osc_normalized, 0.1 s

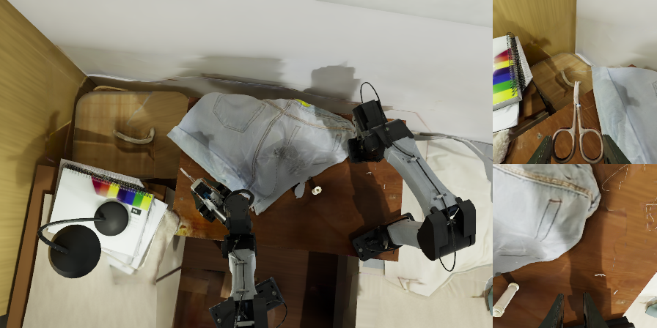R 252 -250 100, 0 0 -100, -30 -95 0, 20. L 363 200 105, 85 32 -41, 36 -93 3, 49. Camera 208 132 1248, 14 -7 -99, -43 -90 0

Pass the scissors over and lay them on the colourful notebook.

[-0.039, -0.070, -0.038, -0.001, 0.004, -0.014, 0.54, 0.016, 0.093, -0.006, -0.003, 0.002, 0.049, 0.02]
